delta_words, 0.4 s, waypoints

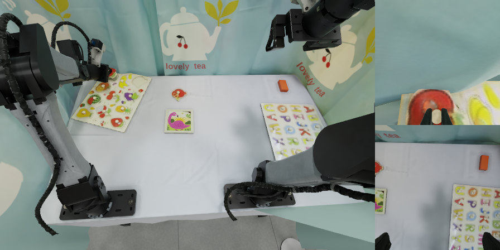R 252 266 400, -4 88 46, 100 1 7, 93. L -319 534 608, 22 59 78, 96 0 -27, 11. Camera 580, 2 84 54, 100 -3 0

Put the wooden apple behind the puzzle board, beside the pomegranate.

R right 0 L right 138 up 13 near 67 cw 1 close 10
